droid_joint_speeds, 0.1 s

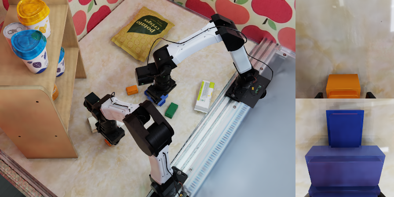R joints 51 117 89 -63 -1 58, 238 -2 46, -2 0 -100, -11 -99 0, 63. L joints -8 101 62 -51 0 91, 291 259 23, -1 1 -100, -98 18 1, 51. Camera -135 607 1170, 31 -43 -85, -80 -59 1

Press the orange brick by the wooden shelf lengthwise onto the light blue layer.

[0.00, 0.00, 0.01, 0.00, 0.00, 0.00, 0.46, 0.00, 0.00, 0.00, 0.00, 0.00, 0.00, 0.45]
